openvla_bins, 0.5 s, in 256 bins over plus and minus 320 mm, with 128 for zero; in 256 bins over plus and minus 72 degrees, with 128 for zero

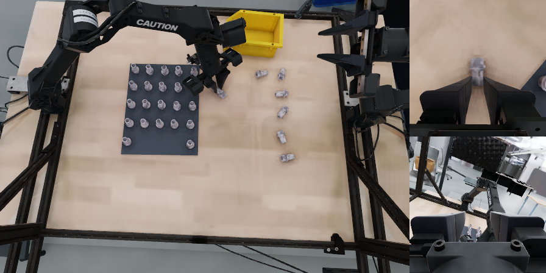R 219 -167 477, -100 -4 8, 3 -100 -8, 35. L 40 -151 825, 22 54 81, -78 60 -18, 14. Camera 768, 1 -28 -96

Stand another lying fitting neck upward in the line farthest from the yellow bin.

128 128 128 128 128 128 113 120 135 107 142 132 125 0
